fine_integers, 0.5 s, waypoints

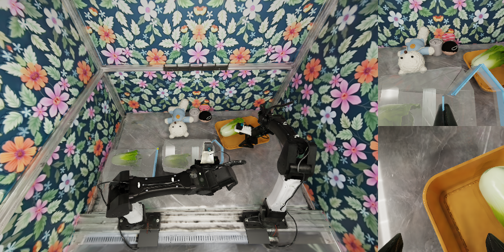R 393 -249 137, 16 55 -82, 97 -23 3, 84. L 231 -13 270, 95 1 -31, -1 -100 -4, 1. Camera -124 52 890, 64 1 -77, 0 -100 -1
39308,-24883,13666,-21120,-16890,-6966,8421,23126,-1311,27020,-25159,427,-18322,132

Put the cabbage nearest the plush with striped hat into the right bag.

45952,-26536,13023,-19265,-20025,-9776,8532,22965,-967,27764,-24889,320,-18610,0
